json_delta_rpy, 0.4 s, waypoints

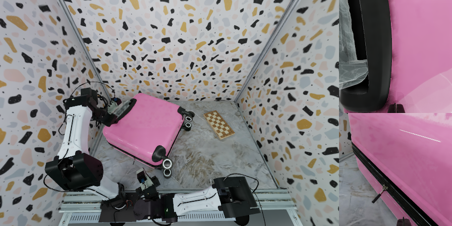R 110 182 152, 88 43 -19, 45 -89 8, 0. L 351 353 245, 35 -24 -90, -55 -84 1, 0. Camera -58 62 802, 64 -2 -77, -1 -100 1

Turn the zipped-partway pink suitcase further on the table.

{"right": {"position": {"x": 16.2, "y": -2.4, "z": 13.9}, "rotation": {"roll": 3.0, "pitch": 0.9, "yaw": -3.4}}, "left": {"position": {"x": 13.2, "y": 50.8, "z": 15.2}, "rotation": {"roll": -0.4, "pitch": -10.0, "yaw": -9.2}}}
